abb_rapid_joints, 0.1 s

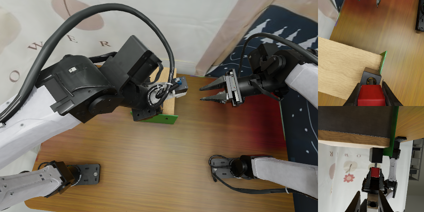R joints 0 87 60 -71 -69 78, 236 -154 199, -4 93 -36, -100 -7 -7, 25. L joints -51 91 83 -56 15 26, 209 -12 199, 8 -49 -87, -99 -17 1, 30. Camera 85 -3 609, 27 -3 -96, -4 -100 2
T_ROB_R: MoveAbsJ [-0.5,87.2,60.2,-71.2,-68.6,77.9], vmax, fine, tool0;
T_ROB_R: g_MoveTo 24.5;
T_ROB_L: MoveAbsJ [-50.8,91.4,83.1,-56.0,14.8,26.0], vmax, fine, tool0;
T_ROB_L: g_MoveTo 30.1;

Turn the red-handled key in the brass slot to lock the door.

T_ROB_R: g_MoveTo 24.6;
T_ROB_L: MoveAbsJ [-54.3,89.7,81.1,-53.8,6.1,10.4], vmax, fine, tool0;
T_ROB_L: g_MoveTo 19.6;
